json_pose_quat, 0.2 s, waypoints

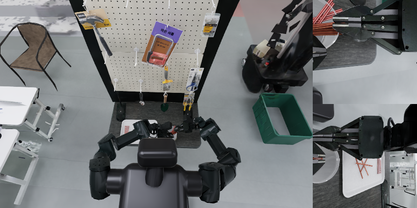R 463 -136 132, 1 82 -57, 100 -1 0, 3. L 422 -101 94, -1 -71 -71, -100 2 0, 3. Camera -160 -28 1394, 56 3 -83, 3 -100 -2
{"right": {"position": [0.463, -0.136, 0.132], "rotation": [0.325, -0.631, -0.624, -0.327], "gripper": 0.003}, "left": {"position": [0.422, -0.101, 0.094], "rotation": [0.273, 0.647, -0.660, 0.268], "gripper": 0.003}}

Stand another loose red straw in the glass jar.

{"right": {"position": [0.463, -0.131, 0.125], "rotation": [0.323, -0.629, -0.625, -0.330], "gripper": 0.024}, "left": {"rotation": [0.273, 0.647, -0.660, 0.267], "gripper": 0.000}}
